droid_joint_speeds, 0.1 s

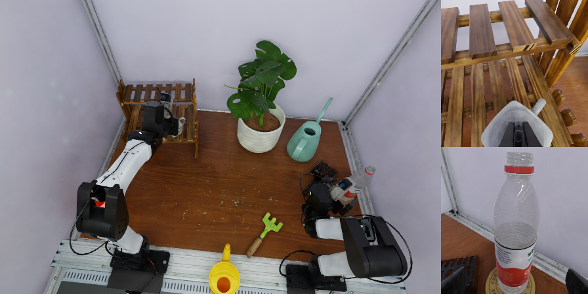R joints 8 83 12 58 63 12, 288 -415 136, 56 -82 -11, -82 -57 3, 90. L joints -5 88 71 -13 0 0, 473 263 240, 85 -7 -53, -8 -100 0, 8. Camera -130 31 943, 57 3 -82, 9 -100 2

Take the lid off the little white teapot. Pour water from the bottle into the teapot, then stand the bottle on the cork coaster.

[0.00, -0.03, 0.00, -0.02, 0.00, 0.00, 0.00, 0.00, -0.01, 0.02, 0.04, -0.02, 0.02, 0.96]
